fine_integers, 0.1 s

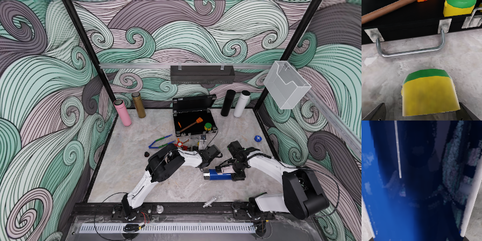R 181 -241 33, 0 1 -100, 100 1 0, 65. L 362 -72 23, 81 0 -59, -2 -100 -3, 75. Camera -131 56 876, 65 0 -76, 0 -100 -1
18098,-24094,3252,-22021,-22312,-137,6469,36151,-7202,2318,-27798,505,-14202,7512

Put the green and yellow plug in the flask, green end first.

18099,-24093,3253,-22032,-22314,-168,4998,36869,-7697,2477,-27975,464,-14449,7564
